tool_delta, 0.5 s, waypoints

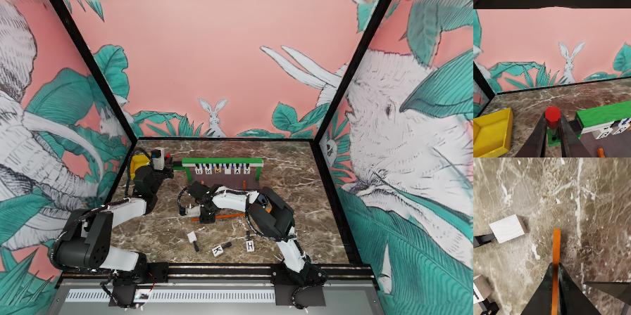R -140 861 336, -30 95 -1, -12 -3 99, 9. L -299 684 547, 16 11 98, 99 1 -17, 18. Camera 897, 1 78 63, 100 -1 0

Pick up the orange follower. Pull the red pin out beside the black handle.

R509506476495506500491 L504499498500500500482
